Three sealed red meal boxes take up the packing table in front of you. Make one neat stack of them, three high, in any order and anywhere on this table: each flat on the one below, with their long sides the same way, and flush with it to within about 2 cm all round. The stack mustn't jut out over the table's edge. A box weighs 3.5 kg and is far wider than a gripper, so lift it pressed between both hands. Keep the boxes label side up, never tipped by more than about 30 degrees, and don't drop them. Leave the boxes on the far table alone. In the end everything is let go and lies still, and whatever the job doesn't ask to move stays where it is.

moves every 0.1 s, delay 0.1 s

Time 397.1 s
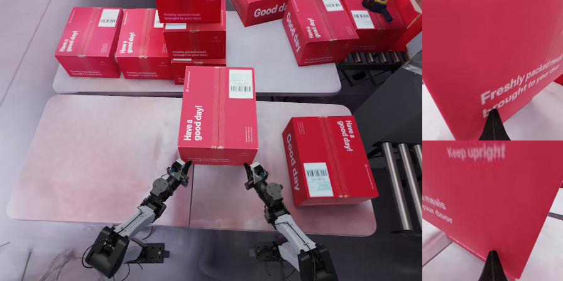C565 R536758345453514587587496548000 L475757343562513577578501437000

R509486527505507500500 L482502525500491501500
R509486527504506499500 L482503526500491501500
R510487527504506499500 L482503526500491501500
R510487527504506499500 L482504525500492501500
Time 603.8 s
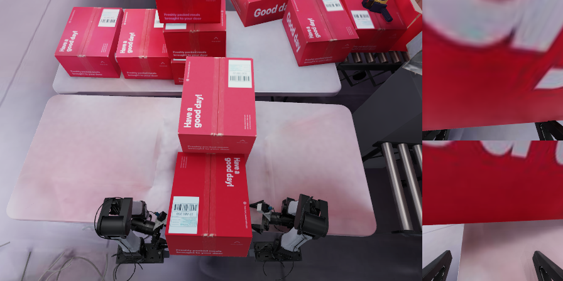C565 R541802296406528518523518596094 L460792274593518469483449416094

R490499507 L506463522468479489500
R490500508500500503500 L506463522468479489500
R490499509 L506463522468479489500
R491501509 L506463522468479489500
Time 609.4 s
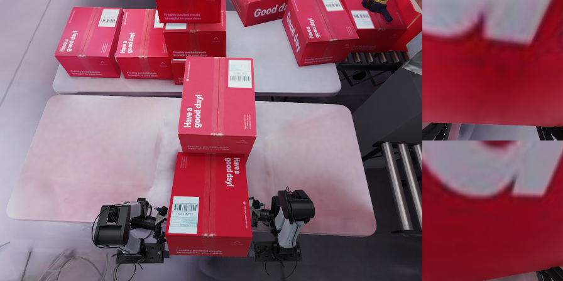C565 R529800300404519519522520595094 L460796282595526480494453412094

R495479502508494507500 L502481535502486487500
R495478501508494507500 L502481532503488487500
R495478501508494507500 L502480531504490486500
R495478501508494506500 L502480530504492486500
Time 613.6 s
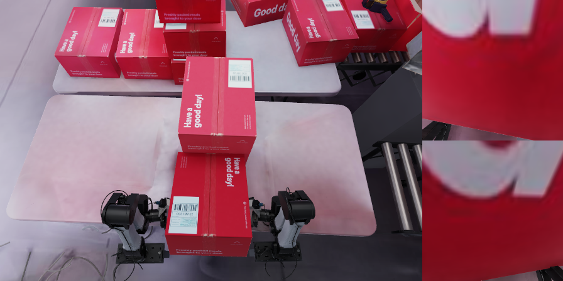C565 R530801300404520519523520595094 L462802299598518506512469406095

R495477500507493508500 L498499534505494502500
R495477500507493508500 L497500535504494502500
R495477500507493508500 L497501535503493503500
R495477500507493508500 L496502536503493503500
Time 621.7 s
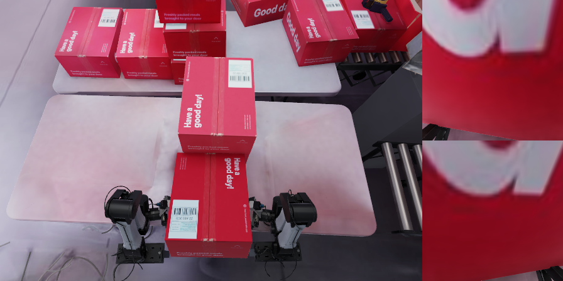C565 R530799300404518520523514596094 L463801301598519510513483402095

R495456493543484511500 L508455497542515492500
R495457493543484511500 L508455497542515492500
R495457493543484511500 L508456497542515492500
R495457493543484511500 L508456497542515492500
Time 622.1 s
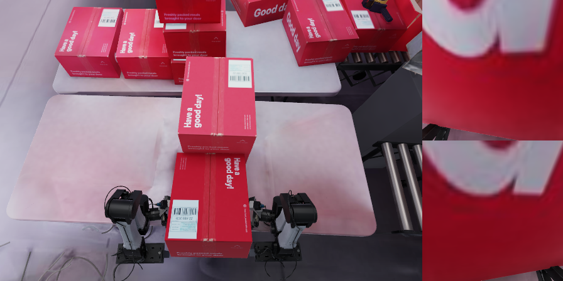C565 R530799300404518520523514596094 L463801301598519510513483402095

R495458493543484511500 L508456497542515492500
R495458493542484511500 L508456497542515492500
R495459492542484511500 L508456497542515492500
R495459492541484511500 L508456497541515492500
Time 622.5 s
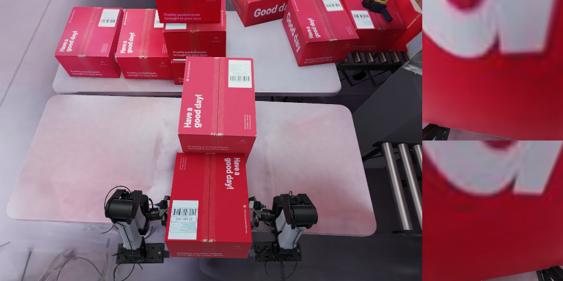C565 R530798300404518520523513596094 L463801301598519510513484402095

R495459492541484511500 L508456497541515492500
R495458493542483510500 L507455497542515493500
R496456494543483510500 L508453498542515493500
R496455494544484510500 L507452499543515494500
R496454495546484510500 L507451500544515494500
R496454496547484510500 L507450500545514494500
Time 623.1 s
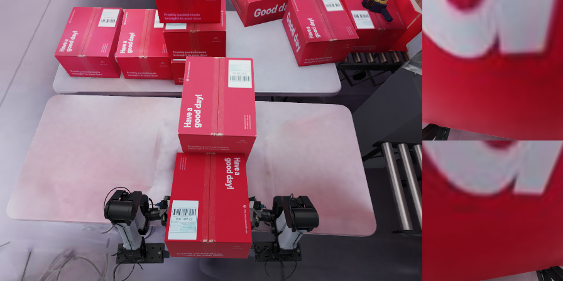C565 R530797301404518521523510597094 L463800301598519511513487402095

R496457494542484509500 L507455498539515494500
R495462491534484508500 L507459496532514494500
R495464489529484508500 L507459495527514493500
R495467489525485507500 L507460495524513493500
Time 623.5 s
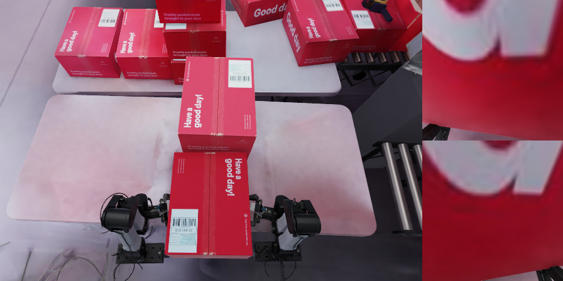C565 R531792302404514523522490597094 L463796303597518513512507401095

R495470488522485507500 L507462495521513493500
R495471488520486507500 L507461495519513493500
R495471489520486507500 L507460495519513493500
R495471489519486507500 L507460495518512494500
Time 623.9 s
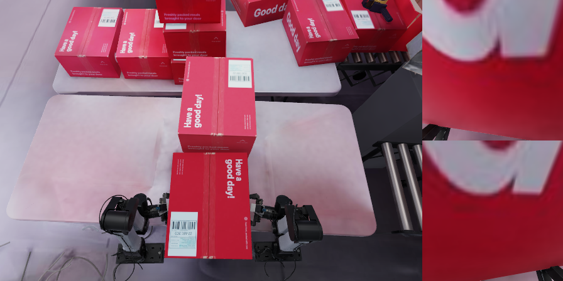C565 R531790303404513524522484596094 L463794304598517514512513402095

R495470489519486506500 L507460496517512494500
R495470489518487506500 L507461496517512494500
R495470489518487506500 L507463496516512494500
R495473490516487506500 L507464496515512494500
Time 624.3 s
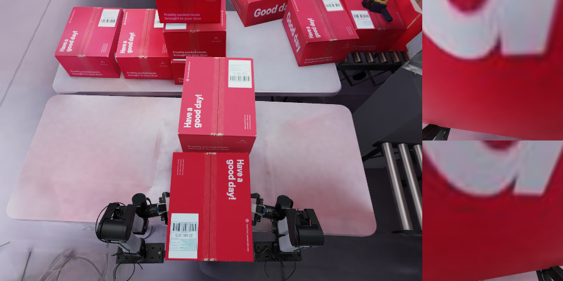C565 R531787303404511524522479595094 L463790304598516514511518402095

R495474490514488506500 L506464497513511494500
R495473491514488506500 L506463498513510494500
R495471492515489505500 L506462499514510494500
R496471493515489505500 L506462500514510494500
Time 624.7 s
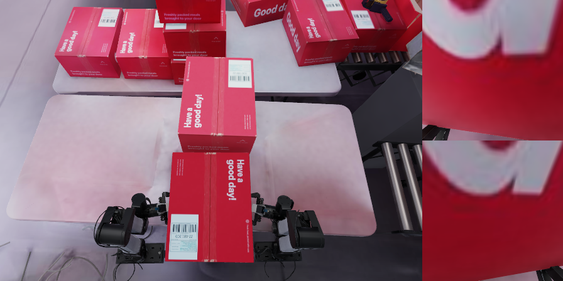C565 R531786303403510524521478595094 L463789304598516514511518402095

R496471493515490505500 L506462501514510494500
R496473494514490504500 L506462501513509494500
R496473495513491504500 L506461502512509494500
R496472496514491504500 L506460503513509494500
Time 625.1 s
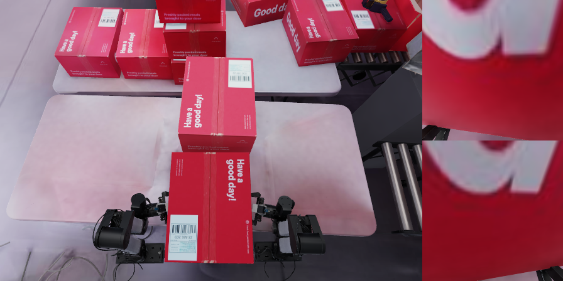C565 R531783303403508524521477595094 L464787304598515514511520403095

R496473497514491504500 L506460504513508494500
R496473498514492504500 L505461504512508495500
R496472499514492503500 L505460505513507495500
R496470499516492503500 L505458505514507495500
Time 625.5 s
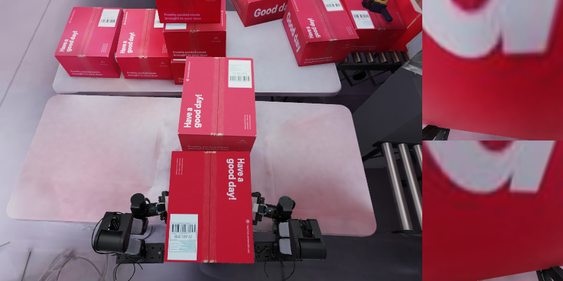C565 R531781303403507524522478595094 L464785304598514514511519402095

R496469500516493503500 L505458506515507495500
R496471501515493503500 L505459507514506495500
R496472502514493503500 L504459507513506495500
R496471503514493503500 L504459508512506495500
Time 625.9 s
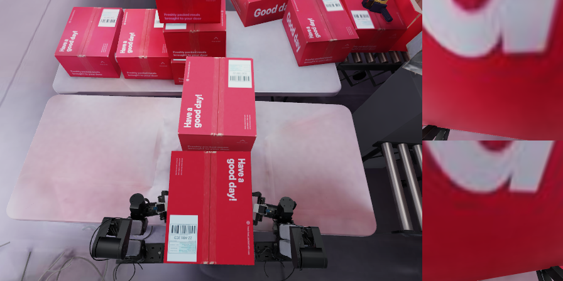C565 R531779303403506524522476595094 L464782304598513514511521403095

R496469503514494503500 L504459508513505495500
R496471503515494503500 L504461508513505495500
R496473503515494503500 L504463508513505496500
R496475503516494502500 L504463508514505496500
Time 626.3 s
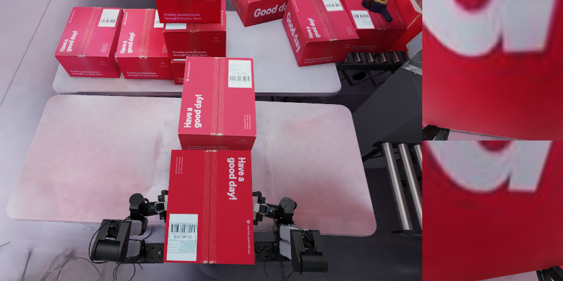C565 R531777303403506524522478595094 L464781304598512513511520403095

R496475503517494502500 L504464508515505496500
R496476503517494502500 L504464508515505496500
R496476503517494502500 L504464508515505496500
R496476503517494502500 L504464508516505496500
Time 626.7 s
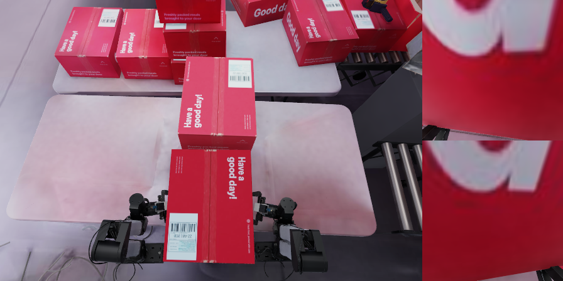C565 R531777303403505524522479595094 L464781304598512513511518402095

R496475503517494502500 L504464508516505496500
R496476503518494502500 L504464508516505496500
R496473504518494502500 L504462509516505496500
R496471504518494502500 L504460509516505496500
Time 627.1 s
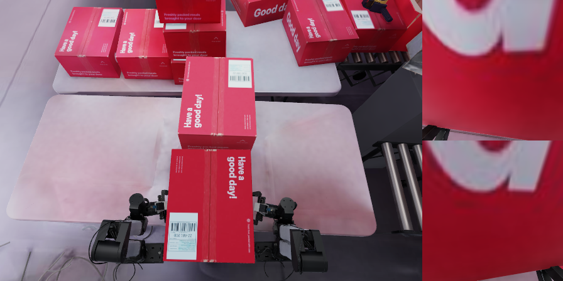C565 R531777303403505524522480595094 L464781304598512513511518402095

R496468505519494502500 L504457510516505496500
R496466505519495502500 L504455510516505496500
R496465505519495502500 L504454510516505496500
R496466505518495502500 L503455509515504496500
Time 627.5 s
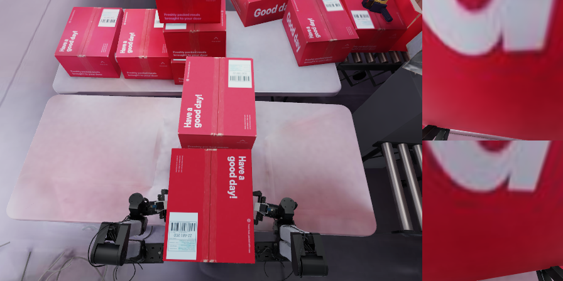C565 R531775303403505524522479595094 L464779305599511513510519402095

R496467506517495502500 L503457509513504496500
R496467506516495502500 L503457509512504496500
R496466507516495502500 L503457509512504496500
R496464507516496502500 L503456509512504496500
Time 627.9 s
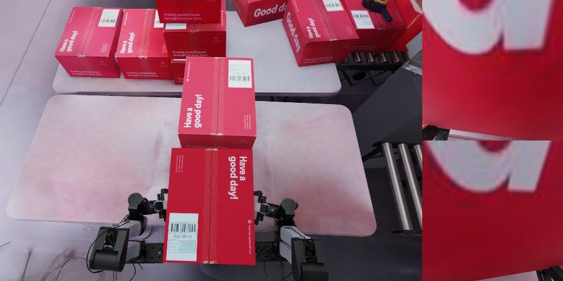C565 R531773303403504524523477595094 L464776305599510512510520403095

R496464506516496502500 L503455509512504496500
R496463506517496502500 L503455509512504496500
R496463507517496502500 L503455509512503496500
R496462508517496502500 L503455510512503496500
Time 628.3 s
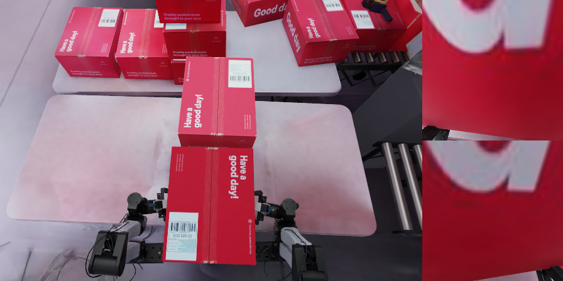C565 R531771303403504524523478595094 L464774305599509511509519402095

R496461508517497502500 L503455510512503497500
R496460509518497502500 L503454511513503497500
R497459509518497502500 L502454511513502497500
R496459510519497502500 L502454511513502496500
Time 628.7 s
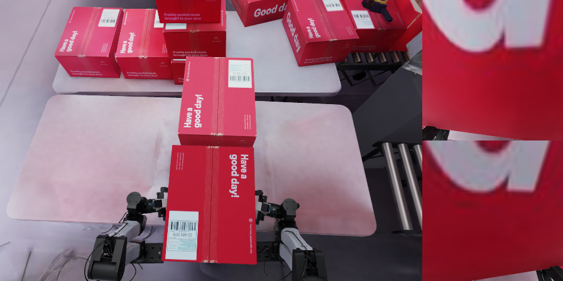C565 R531770303403503524523479595094 L464771305599508510509518402095

R497458509518497502500 L502454511513502496500
R497458509519498502500 L502453511513502496500
R497456510520498502500 L502451511514502497500
R497455510521498502500 L502450511515502497500
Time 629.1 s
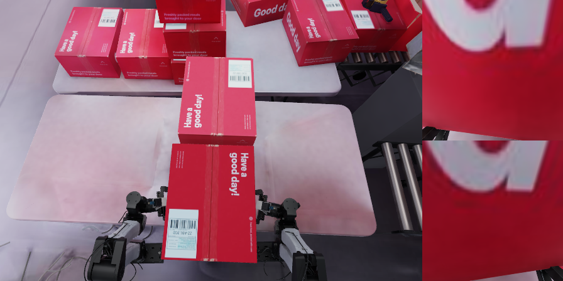C565 R531768303403503524523482596094 L464770305599508509508515402095

R497454510522499502500 L502449511516501497500
R497453510522499502500 L502451510515501497500
R497453509521499502500 L502451510515501497500
R497453510521499502500 L502451510514501497500
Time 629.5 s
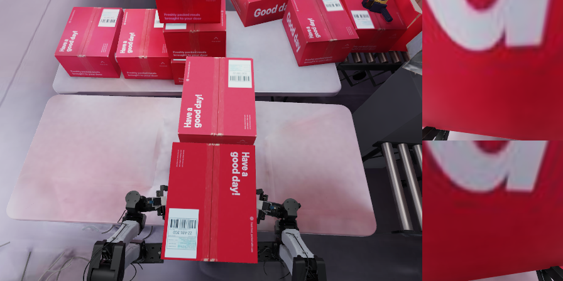C565 R531766303403502524523481596094 L465767305599507509508516402095

R497452510520499502500 L502450510514501497500
R497452510520499502500 L502450510514501497500
R497452509521500502500 L502450509514501496500
R497451509521500502500 L502449509514501496500
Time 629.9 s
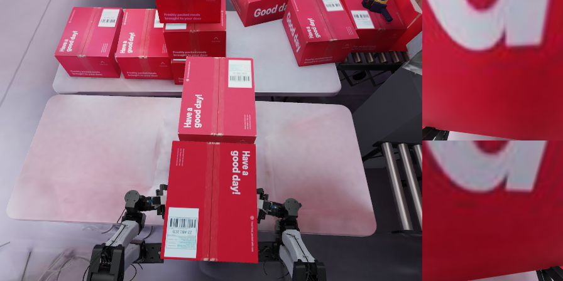C565 R531763303403502524523482596094 L465765306599507508507515401095

R497453509521500502500 L502451509514501497500
R497454510522500502500 L501452509516500497500
R497455510523500502500 L501454509516500497500
R497456510524500502500 L501455509517500497500
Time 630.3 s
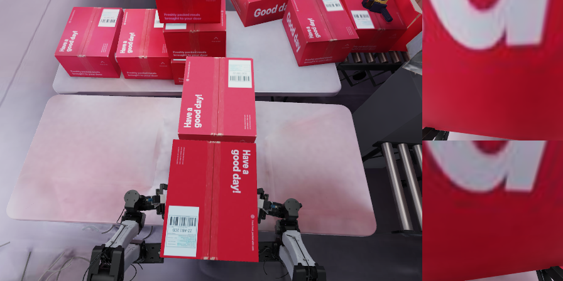C565 R531763303403502524523484596094 L465764306600506507507513401095

R497456510524500501500 L501456509517500497500
R497456510525500501500 L501456509518500498500
R497456510525500501500 L501456509518500498500
R497455511526500501500 L501456510519500498500
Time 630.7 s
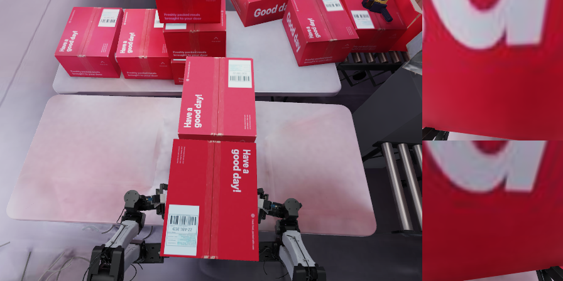C565 R531763303403502524523486596094 L465763306600506507506511401095

R497455511526500501500 L501456510519500498500
R497454511527500501500 L501455510520500498500
R497454511527500502500 L501455510520500498500
R497450511527500502500 L501452510520500498500
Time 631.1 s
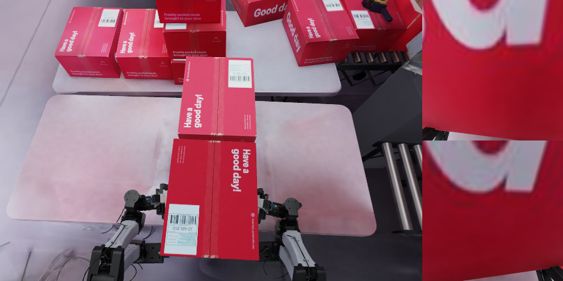C565 R531763303403503524523487596094 L465764306600506507506510401095

R497447511528500502500 L501449510520499498500
R497445512528500502500 L501447510520499498500
R498442512528500501500 L501445510521499498500
R498440512528501501500 L501445510520499497500
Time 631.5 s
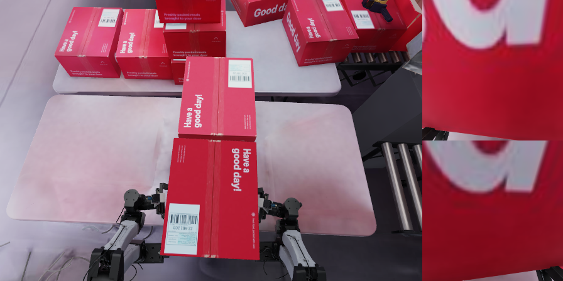C565 R531762303403502523523487596094 L465762306600506507506510401095

R498441511528501501500 L501446510520499497500
R498444510527501502500 L501446509519499497500
R498445510527501502500 L501444509518499497500
R498443509527501502500 L501442509518499497500
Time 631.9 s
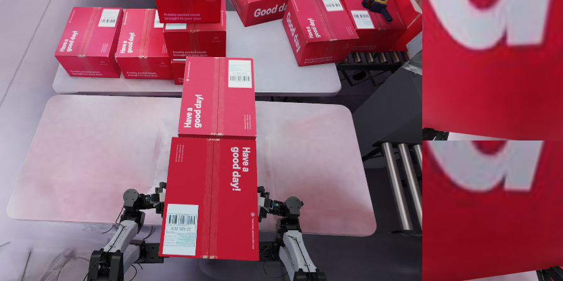C565 R531758303403502523523485596094 L465760306600506507506512401095

R498440509527501501500 L501441509518499498500
R498439509527501501500 L501442508518499498500
R498440508527501501500 L501443507518498498500
R498442507526501502500 L501445506517498497500
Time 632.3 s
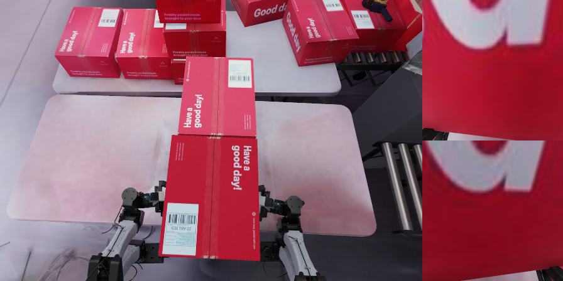C565 R531755304403502523523484596094 L465756307600505507506514401095

R498443506526502502500 L501446506517498497500
R498442506526502502500 L501445507516498497500
R498440506526502502500 L500442507516498497500
R498438506526502502500 L500440507517498497500
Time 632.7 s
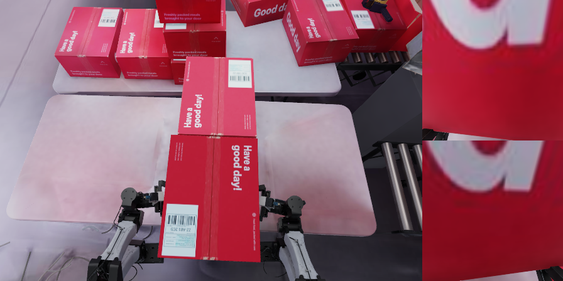C565 R531752303403501523522483596094 L465754306600505506505514401095

R498438506526502502500 L500440506516497497500
R498439506525502502500 L500442506516497497500
R499440507524502502500 L500442507515497497500
R499440507524503502500 L500443508514497497500
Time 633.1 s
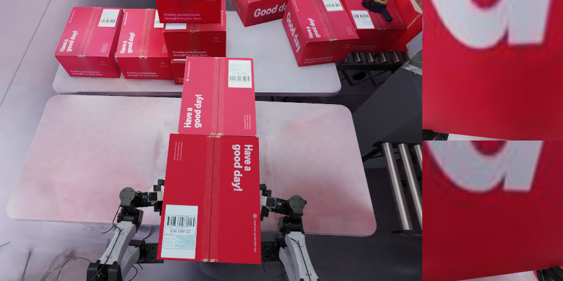C565 R531748303403501522522480596094 L465750306600505506505517402095

R499441507523503502500 L500443508514496497500
R499441507523503502500 L500443508514495497500
R499441507523503502500 L500442508514495497500
R499440507523504502500 L500442508514495497500
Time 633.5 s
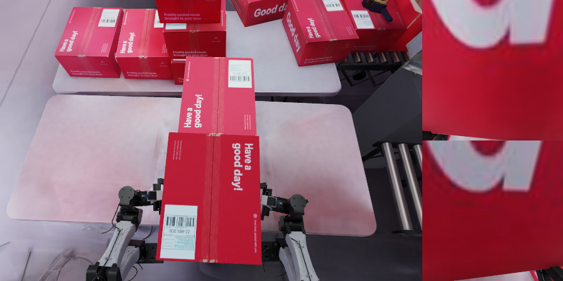C565 R531745304402500522521479595094 L465747306600504504504517402095

R500440507523504502500 L500442508514495497500
R500440506523504502500 L500442508514495497500
R500440506523504502500 L500441507514495497500
R500440505523504502500 L500441507514495496500
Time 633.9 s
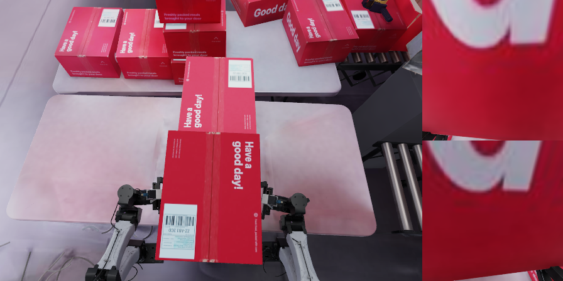C565 R531742304402500522521479595094 L465744307600505504503517402095

R500439505524504502500 L500441506515495496500
R500439504524504502500 L500441505515494496500
R500439504524504502500 L500439505515494496500
R500438504524504502500 L500437505515494496500
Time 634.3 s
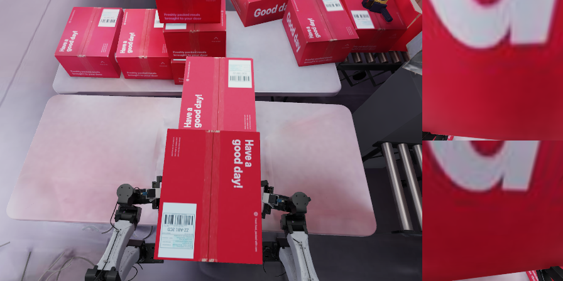C565 R531739304402500522521479595094 L465741307600504504503518402095

R500438504524504502500 L500436505515494496500
R500439504523504502500 L500437505514494496500
R501441504522505502500 L500438505513494496500
R501442504522505502500 L500439504512494496500
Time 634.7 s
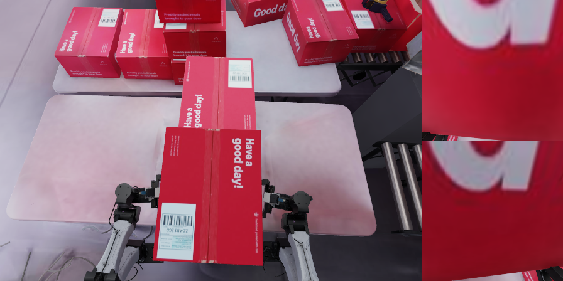C565 R531734304402500521521477595094 L465737307600504504503520402095

R501442503521505502500 L500439504512494496500
R501441503521505502500 L500439504512494496500
R501441503522505502500 L500439503512494496500
R501441503522505502500 L500439503512494496500
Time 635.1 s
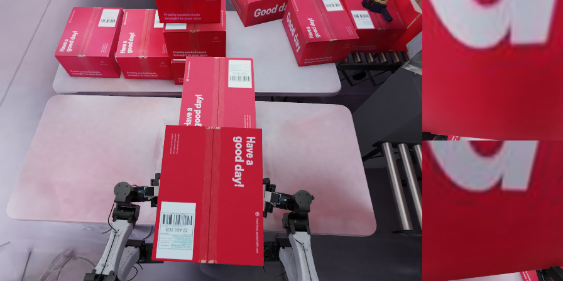C565 R532731304402500521521477595094 L465734307600504503503520402095

R501441503522505502500 L500439502512494496500
R501441503522505502500 L500439502512494496500
R501441503521505502500 L500439501511494496500
R500445503521505502500 L500443501511494496500
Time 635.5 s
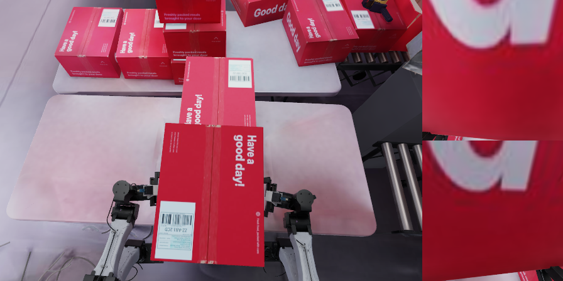C565 R532728304402500521521476595094 L465731308600504503502521402095

R500449503521505502500 L500446501511493496500
R500452504520505502500 L500450501510493496500
R500454504520505502500 L500451502510493496500
R500453504521505502500 L499451503511493496500
